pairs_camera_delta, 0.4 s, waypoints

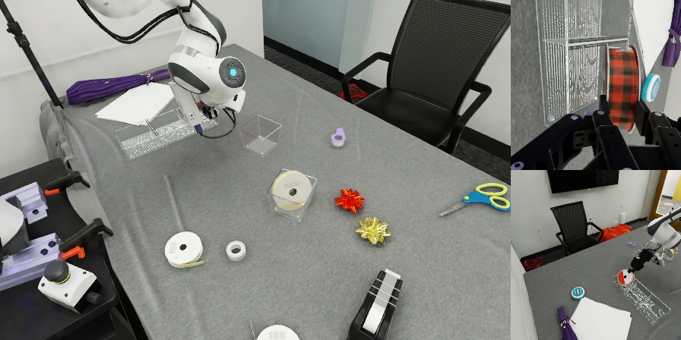R -184 -218 1035, -38 3 92, -38 -92 -13, 29. Camera 632, -5 -73 -68

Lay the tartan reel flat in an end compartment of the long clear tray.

position x=+3 y=+10 z=+17 rotation rx=+0.4 ry=-1.1 rz=-0.3 grip=-28
